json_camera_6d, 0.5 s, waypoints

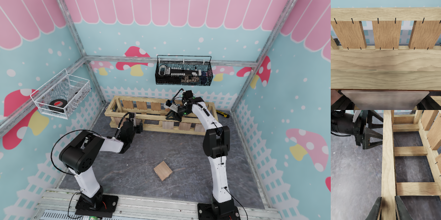R 14 46 856, -82 35 46, 9 -71 70, 19. L -204 79 909, 6 -50 87, 100 6 -4, 77. Camera 824, 1 -70 -72
{"right": {"position": [0.014, 0.046, 0.856], "rotation": [-0.568, -0.613, -0.549, 0.087, -0.708, 0.701], "gripper": 0.019}, "left": {"position": [-0.204, 0.079, 0.909], "rotation": [0.035, -0.866, -0.499, 0.997, 0.062, -0.038], "gripper": 0.077}}

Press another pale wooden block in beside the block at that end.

{"right": {"position": [0.015, 0.047, 0.855], "rotation": [-0.563, -0.614, -0.554, 0.075, -0.705, 0.705], "gripper": 0.000}, "left": {"position": [-0.204, 0.081, 0.912], "rotation": [0.037, -0.871, -0.490, 0.997, 0.064, -0.038], "gripper": 0.094}}
